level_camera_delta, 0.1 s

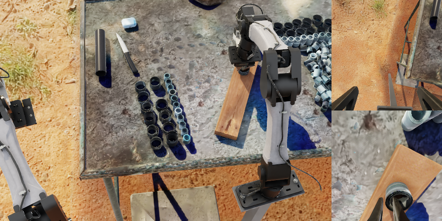R 266 1200 904, -2 99 10, 99 1 12, 16. L -403 959 550, -14 89 44, 95 0 31, 92. Camera 1255, 0 86 52, 100 0 0

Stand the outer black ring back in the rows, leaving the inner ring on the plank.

R501477502506500501499 L500500500
